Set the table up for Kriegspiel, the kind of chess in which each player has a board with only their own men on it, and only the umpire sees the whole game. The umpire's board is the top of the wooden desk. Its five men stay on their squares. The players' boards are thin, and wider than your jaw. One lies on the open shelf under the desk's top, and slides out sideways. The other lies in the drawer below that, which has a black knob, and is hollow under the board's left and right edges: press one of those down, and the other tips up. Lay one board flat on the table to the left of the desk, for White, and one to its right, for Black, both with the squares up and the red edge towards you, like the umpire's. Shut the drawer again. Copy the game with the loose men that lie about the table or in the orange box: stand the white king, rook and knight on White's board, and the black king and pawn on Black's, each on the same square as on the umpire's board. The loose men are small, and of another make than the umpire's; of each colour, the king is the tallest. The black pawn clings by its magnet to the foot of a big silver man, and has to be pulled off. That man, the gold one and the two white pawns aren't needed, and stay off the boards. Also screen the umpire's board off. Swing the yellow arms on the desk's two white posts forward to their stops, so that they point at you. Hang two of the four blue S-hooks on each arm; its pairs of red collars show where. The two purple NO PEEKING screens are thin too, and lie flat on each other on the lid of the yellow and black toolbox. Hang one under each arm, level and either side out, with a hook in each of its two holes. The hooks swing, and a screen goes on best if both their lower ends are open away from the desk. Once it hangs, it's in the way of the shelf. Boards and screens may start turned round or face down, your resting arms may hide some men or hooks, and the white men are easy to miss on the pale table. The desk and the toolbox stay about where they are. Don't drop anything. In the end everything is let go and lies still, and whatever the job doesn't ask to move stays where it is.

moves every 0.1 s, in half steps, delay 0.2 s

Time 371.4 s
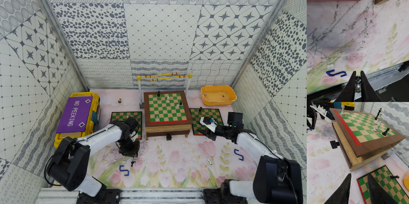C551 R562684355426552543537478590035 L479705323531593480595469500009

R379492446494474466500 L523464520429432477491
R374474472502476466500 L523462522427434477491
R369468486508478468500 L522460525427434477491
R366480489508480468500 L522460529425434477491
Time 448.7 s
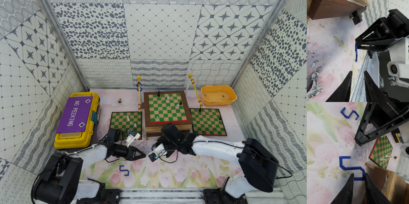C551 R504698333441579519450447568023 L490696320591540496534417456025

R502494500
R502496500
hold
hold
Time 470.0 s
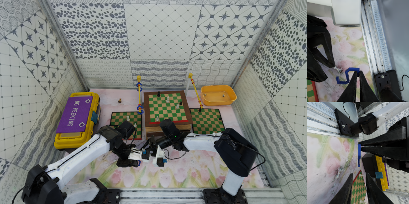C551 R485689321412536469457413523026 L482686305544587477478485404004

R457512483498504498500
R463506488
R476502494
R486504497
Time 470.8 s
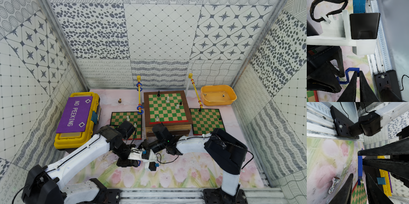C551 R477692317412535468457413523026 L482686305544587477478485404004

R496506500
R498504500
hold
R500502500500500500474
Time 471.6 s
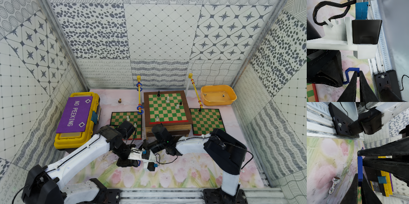C551 R476692317412536470456413524005 L482686305544587477478485404004

hold
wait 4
L500500500500502500514
L500500500500502500513
L500500500500500500510
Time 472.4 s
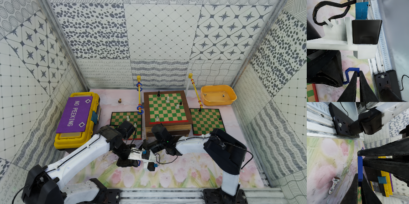C551 R476692317412536470456414524004 L482686305544587477478485404005

hold
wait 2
L484482497496502502500
L468462494492504503500
L472450506496502502500
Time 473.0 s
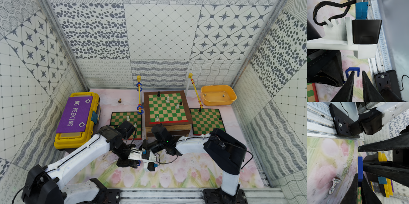C551 R476692317412537469456414524004 L482686304543587477478485404016

L483448519502500496500
R518494503498500498496 L491468509
R536490504494498496496 L496484502
R556466526483508489496 L478494505502478500519
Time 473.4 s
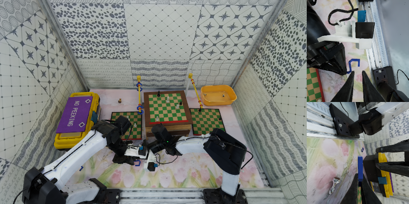C551 R476692317412536469456414524004 L478680307543587477479485403016

R571438545471516484496 L457494515506454502519
R584404566463526484496 L431500520508430505511
R585388576457530483496 L417508519510420507500
R587386580455534483496 L413516520507414508500
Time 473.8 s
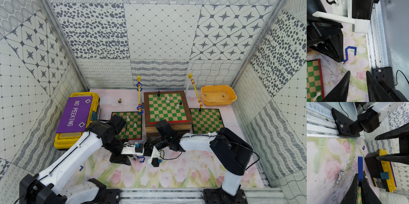C551 R483689322413539470452418533004 L474679308546587485492487401035

R591394576451536481496 L412520522505414508500
R594400572449536483496 L414520523505414508500
R596400568449536485496 L412522522505414508500
R600400569449538487496 L413520520509414509500
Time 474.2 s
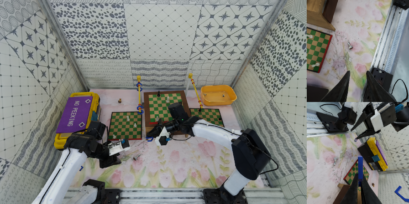C551 R495671340410539481457427554004 L460680310545589509536492407036

R602398567449538489496 L410518522511414509500
R606402565450538493496 L408518522511414509500
R608410565448538497496 L406516522511412509500
R612436569446538501496 L405516518511412509500
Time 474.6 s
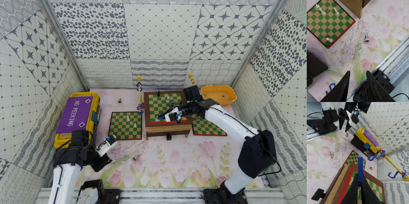C551 R510653356409540494469440574004 L446683312532589532574497433036

R616454574444538502496 L403514516515412511500
R623474578445538507496 L399512512517410511500
R627482578449536511496 L395510507517410511500
R631500581449534515496 L392510503517408511500
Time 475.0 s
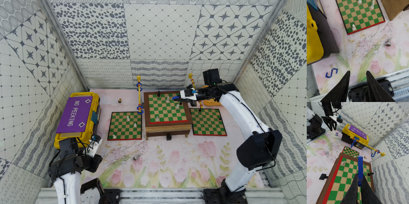C551 R529640373408539509488453587004 L433686312511588545596502473036

R631514583449534519496 L388508499519408511500
R629536586449534519496 L384510495521406513500
R625552588449534519496 L380510490521404515500
R589556578455526517496 L379516488523404516500
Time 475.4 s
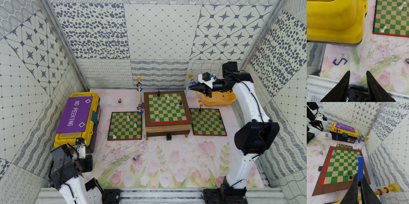C551 R552639390409536522510469595004 L419689310486586549598505520036

R556558568459518515496 L375520486523402516500
R515546541467510514496 L385528485521406513500
R485530521473502510496 L397532487519412511500
R476518504477500509496 L428530491514436507500
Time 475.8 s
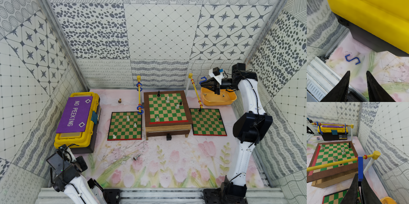C551 R569650405411536529527488596004 L405696307464584541578504562036

R474512504484498507496 L452526495510456505500
R478514501484498507496 L466506500509474509500
R484512503488498505496 L472496502507482510500
R490510499488500505496 L474490504505488510500
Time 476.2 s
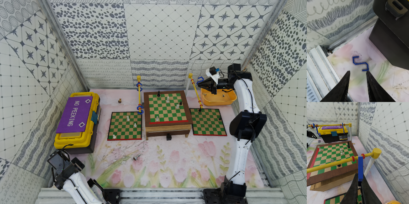C551 R566653408410536527527495596004 L398704305457585531558500581036

R492506495490500505496 L476490502505490510500
R494504494490500503496 L480490503503492510500
R496504494492500503496 L480490503503494510500
R496502494492500503496 L484492503503496508500
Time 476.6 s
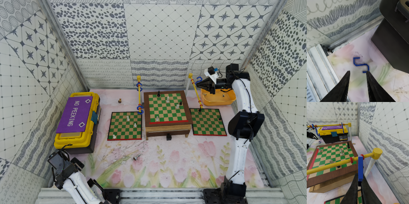C551 R564654409410536526527497596004 L397704305455584530555499584036

R496502494494500504496 L488494501504496506500
R496502494494500504496 L494498500
R496502496494498504496
R498496496
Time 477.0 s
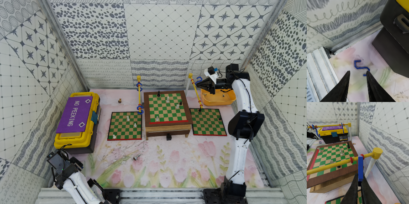C551 R564655409410535525527499596004 L395703306451582531553500585036

R498494498
hold
R500504500
R500504502
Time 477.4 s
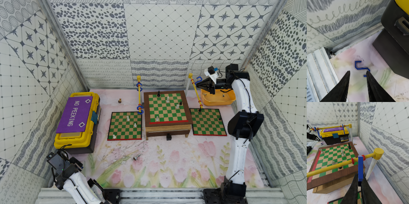C551 R564654408409535524526502596004 L394703306450581531552500585036

R500504502
R500504502
hold
hold
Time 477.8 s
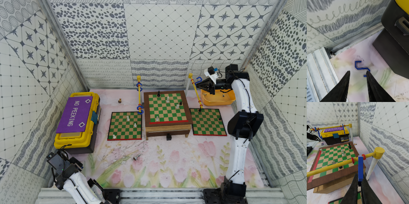C551 R564654408409535524526503596005 L394703305450581531552500585036

hold
R493496508506502498496
R489494511510502499496
R483496511508502499496
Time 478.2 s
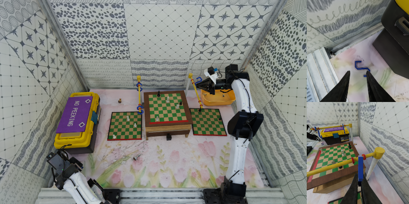C551 R564655408409535524526502597005 L394703305450581531552500585036

R482478505510502499496
R484468501512504497496
R486468499510504497496
R482472499510504497496
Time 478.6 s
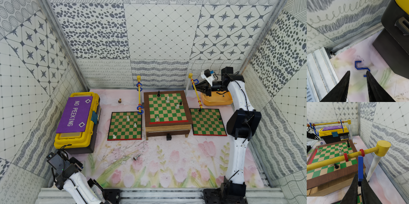C551 R561661410409534523525503597005 L394703305450581531552500585036

R476476500508502497496
R472482498506502496496
R468488500506500494496
R470496498504500494496
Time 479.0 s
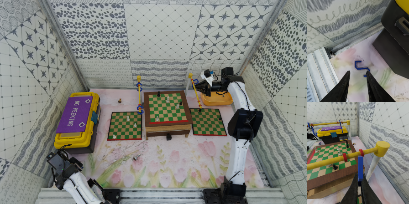C551 R561661410409533525527502596005 L394703305450581531552500585036

R476504494500502494496
R486504495498502494496
R496488496500504494496
R506472500506506494496
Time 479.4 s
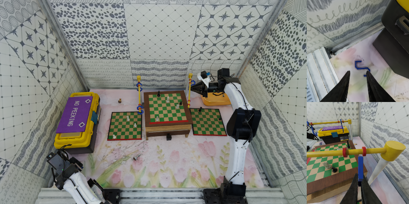C551 R556664410408533522524503597005 L395703305451581530552500585036

R510472501506506494496
R510472501506506494496
R510472501506506494496
R510472501506506494496
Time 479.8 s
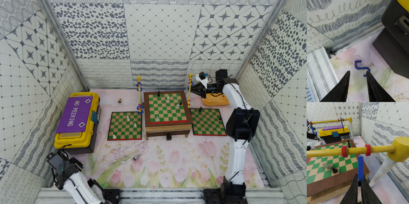C551 R555665410408533521524504597005 L395703305451581530552500585036

R506474498506504496496
R502482498
R500488498
R496490498
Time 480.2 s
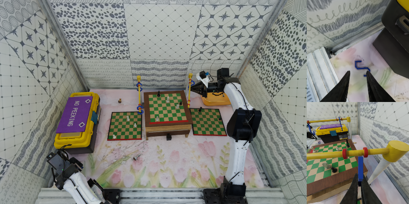C551 R556663410410536524527502596005 L395703305451581530552500585036

R496490498
R496492498
R496492498
R496492498
R496492498
R496492498
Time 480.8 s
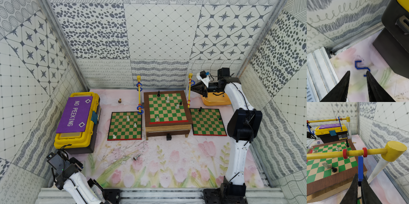C551 R557663410410536525527501596005 L395703305451581530552500585036

R496492498
R496492498
R496492498
R509490489498498504496
R521488479494498504496
R530484476492498503496
R534484476490498501496
R533482482488500497496
R537496488482504495496
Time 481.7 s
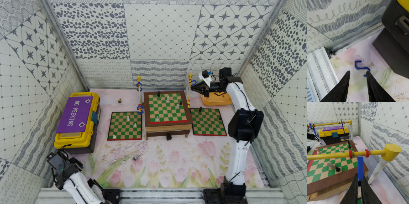C551 R558659408409533523525502597005 L395703305451581530552500585036

R526508502484506495496
R513528515482506493496
R502552526484506493496
R500560532487506491496
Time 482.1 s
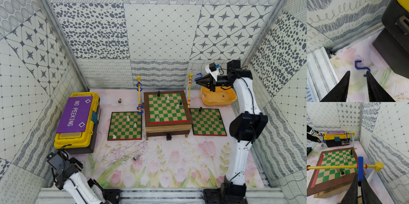C551 R561643405408530525525493597005 L395703305451581530552500585036

R494580530482506493496
R490582529482506493496
R490590523476506492496
R493578518479506491496
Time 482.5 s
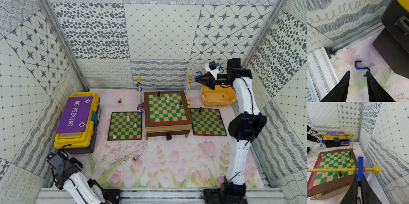C551 R559643407408529526524492597005 L395703305451581530552500585036

R499562514483506491496
R505556512483508491496
R509550513485508489496
R509548511487508489496
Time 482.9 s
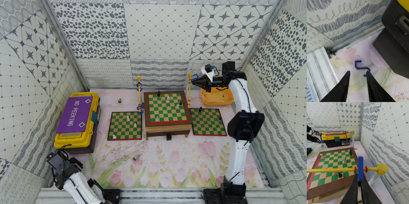C551 R557648408407529523523496597005 L395703305451581530552500585036

R509544511487508489496
R509546511487508489496
R509544509487508489496
R509542509489508489496
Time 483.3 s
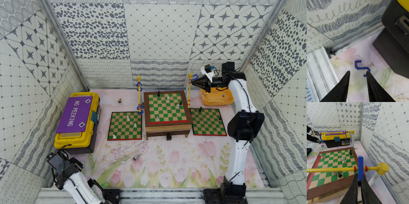C551 R557649408407529523523497597005 L395703305451581530552500585036

R509542509489506489496
R507540508489506491496
R504528506492502495496
R500518506
